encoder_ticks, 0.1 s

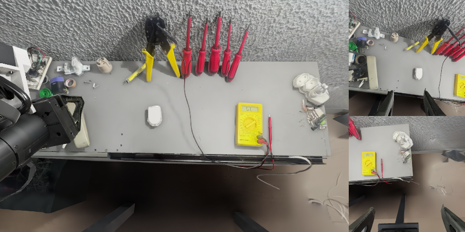R joints -14 78 99 -85 -5 -11, 274 -361 309, 45 -1 -90, -2 -100 0, 92. L joints -14 78 83 -57 -6 -29, 348 242 280, 63 -5 -77, 21 -95 23, 40. Camera 259 38 622, 23 5 -97, 7 -100 -3
1887,2935,3170,1081,1988,1919,92,1885,2936,2998,1401,1981,1718,40

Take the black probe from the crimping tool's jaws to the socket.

1887,2935,3170,1081,1988,1919,92,1813,2977,2974,1489,1896,1551,40
